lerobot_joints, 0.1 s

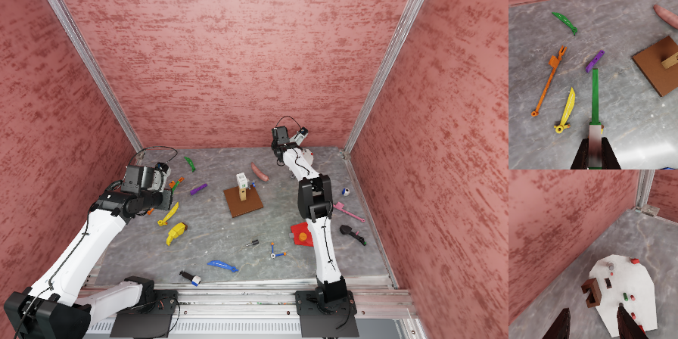R joints 13 142 128 -33 39 48, 627 -259 144, 67 -49 -56, -68 -71 -19, 38. L joints -10 65 62 -50 0 0, 296 247 226, 59 -11 -80, -19 -98 -1, 9. Camera -124 -60 889, 64 0 -77, 0 -100 0
{"right_j1.pos": 12.9, "right_j2.pos": 141.8, "right_j3.pos": 127.7, "right_j4.pos": -32.7, "right_j5.pos": 38.7, "right_j6.pos": 48.3, "right_grip.pos": 42, "left_j1.pos": -9.8, "left_j2.pos": 64.8, "left_j3.pos": 62.1, "left_j4.pos": -49.7, "left_j5.pos": -0.3, "left_j6.pos": 0.1, "left_grip.pos": 10}

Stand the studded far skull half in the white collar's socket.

{"right_j1.pos": 14.4, "right_j2.pos": 146.4, "right_j3.pos": 126.0, "right_j4.pos": -25.6, "right_j5.pos": 43.8, "right_j6.pos": 38.1, "right_grip.pos": 41, "left_j1.pos": -9.7, "left_j2.pos": 64.6, "left_j3.pos": 61.5, "left_j4.pos": -48.1, "left_j5.pos": 0.7, "left_j6.pos": 0.1, "left_grip.pos": 0}
